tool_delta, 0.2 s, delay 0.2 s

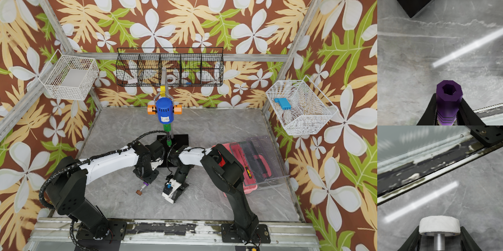R -83 844 261, -40 64 -66, -86 -1 52, 46. L -190 810 332, -3 100 -5, 85 0 -53, 25. Camera 871, 0 77 64, 100 0 0

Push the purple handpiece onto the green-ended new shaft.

R491501505500499500490 L500500500500500500487
